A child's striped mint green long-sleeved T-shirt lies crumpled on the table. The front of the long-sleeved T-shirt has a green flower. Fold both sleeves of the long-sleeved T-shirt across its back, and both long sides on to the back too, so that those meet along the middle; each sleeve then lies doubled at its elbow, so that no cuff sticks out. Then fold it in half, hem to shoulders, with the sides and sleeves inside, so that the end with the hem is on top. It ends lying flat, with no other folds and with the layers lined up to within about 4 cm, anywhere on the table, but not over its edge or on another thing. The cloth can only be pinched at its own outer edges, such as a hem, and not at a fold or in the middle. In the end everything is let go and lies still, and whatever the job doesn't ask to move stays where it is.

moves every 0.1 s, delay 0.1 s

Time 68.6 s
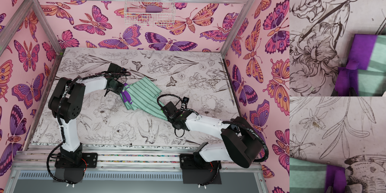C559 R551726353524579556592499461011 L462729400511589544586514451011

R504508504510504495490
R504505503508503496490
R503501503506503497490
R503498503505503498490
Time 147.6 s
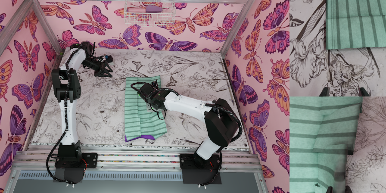C559 R516712362510589545599485508011 L455713414575567499499500400032

R474479500506504486490
R472481501507504487490
R472487502507504487490
R473492502507504488490
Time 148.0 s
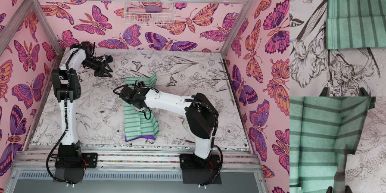C559 R503712361522587545596472508011 L455713414575567499499500400032

R486490503507503491490
R492494503507503494490
R495495504507503497490
R490497506507502498490
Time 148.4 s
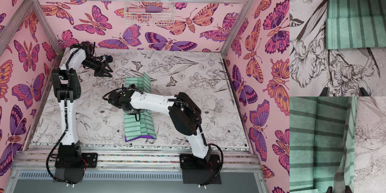C559 R498715361529584545593464506011 L455713414575567499499500400032

R490495505507501499490
R491494505507501500490
R491496503505501501490
R491498503504501501490
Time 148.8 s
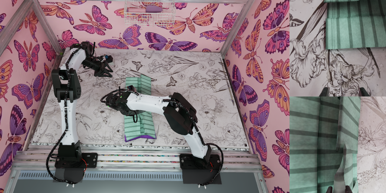C559 R497717361532582547592461505011 L455713414575567499499500400032

R490499502504500502490
R489501501503500502490
R488503500502501503490
R487505500502501503490
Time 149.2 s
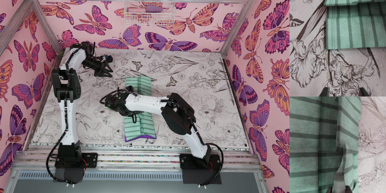C559 R496718362534580549591459505011 L455713414575567499499500400032

R487505500501501504490
R488504499500502505490
R489503499500502506490
R489503498500502506490
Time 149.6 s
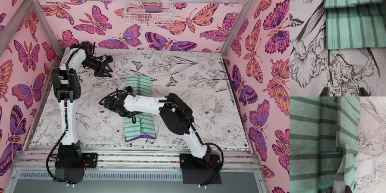C559 R496719362535579550590456505011 L455713414575567499499500400032

R489503498500502506490
R489503498500502506490
R489503498500502506490
R490503499499501505490
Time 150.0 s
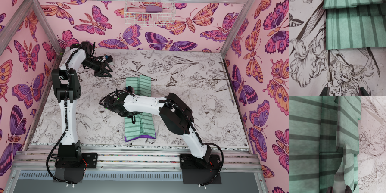C559 R495719362535579551591458504011 L455713414575567499499500400032

R493503499499501504490
R495504499499501503490
R497504498
R498504498
